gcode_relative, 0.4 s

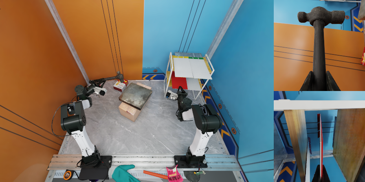R 483 -308 196, 98 -10 15, -15 2 99, 2. L 501 292 270, 68 -72 15, 4 -16 -99, 21. Camera -108 28 879, 63 1 -77, 0 -100 -1

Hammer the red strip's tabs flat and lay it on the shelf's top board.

T1 G91 G1 X-55.0 Y3.7 Z15.5 A0.4 B4.2 C0.3 S0.0
T2 G91 G1 X0.0 Y0.0 Z0.0 A0.0 B0.0 C0.0 S0.0
